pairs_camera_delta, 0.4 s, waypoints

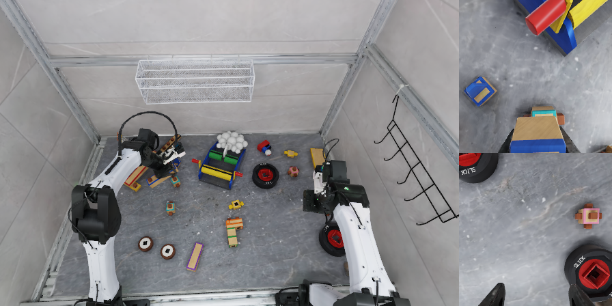R 285 173 795, 2 29 96, 99 9 -5, 54. L -238 71 977, 40 33 85, 53 68 -52, 31. Camera 912, 2 -61 -79

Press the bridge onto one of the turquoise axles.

R: position x=-1 y=+3 z=+1 rotation rx=-1.1 ry=-0.1 rz=-0.1 grip=+1 | L: position x=-2 y=+18 z=+10 rotation rx=-1.7 ry=+0.2 rz=+0.5 grip=-31
